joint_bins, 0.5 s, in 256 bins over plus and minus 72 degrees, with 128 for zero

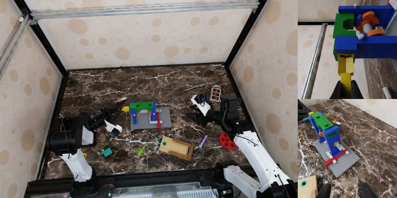R joints 6 55 41 -25 -36 -27, 272 -179 200, 56 65 -51, 76 -65 0, 42. L joints 2 108 24 85 63 90, 340 166 134, 49 -87 0, 0 0 -100, 14. Camera -113 46 927, 54 -4 -84, -7 -100 0

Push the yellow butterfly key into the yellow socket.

128 128 128 128 128 128 115 127 128 128 128 127 128 0
